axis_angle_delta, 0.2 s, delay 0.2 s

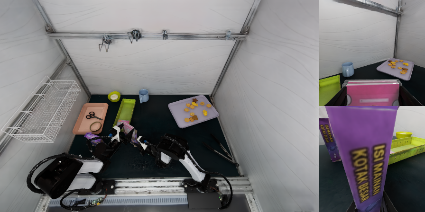R 266 96 46, 55 83 -11, 83 -55 0, 26. L 283 132 222, 81 -55 19, -56 -83 -1, 72. Camera -125 -41 927, 63 -2 -78, -2 -100 1

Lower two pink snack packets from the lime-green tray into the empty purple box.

right position: 0.0 0.0 0.0; gripper: 2.1
left position: 0.2 0.1 -1.2; rotation: 0.67 0.74 0.06 1.8; gripper: 6.8
